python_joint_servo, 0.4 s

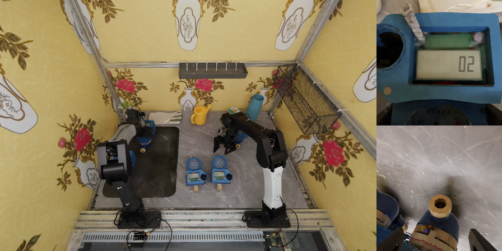R joints 19 123 101 -76 -24 16, 337 -117 82, -26 33 -91, -1 -94 -34, 68. L joints 7 107 78 -30 5 10, 461 349 106, 51 -3 -86, -8 -100 -1, 87. Camera -138 65 883, 65 1 -76, 0 -100 -1
right.servo_j([0.337, 2.149, 1.756, -1.322, -0.410, 0.272])
right.gripper.move(0.068)
left.servo_j([0.120, 1.861, 1.355, -0.529, 0.095, 0.181])
left.gripper.move(0.087)

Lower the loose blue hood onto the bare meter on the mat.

left.servo_j([0.119, 1.886, 1.353, -0.523, 0.092, 0.182])
left.gripper.move(0.071)
